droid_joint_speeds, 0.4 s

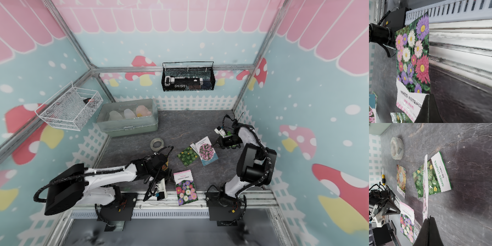R joints -18 98 70 -76 -47 -32, 283 -269 132, 7 74 -67, 16 -67 -72, 0. L joints -60 83 36 -10 36 105, 76 -14 64, -28 -68 -67, -21 73 -65, 0. Camera -53 -77 797, 62 0 -78, -1 -100 0

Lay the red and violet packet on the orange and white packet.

[0.00, 0.00, 0.00, 0.00, 0.00, 0.00, 1.00, -0.22, -0.44, -0.16, 0.08, -0.63, -0.83, 1.00]
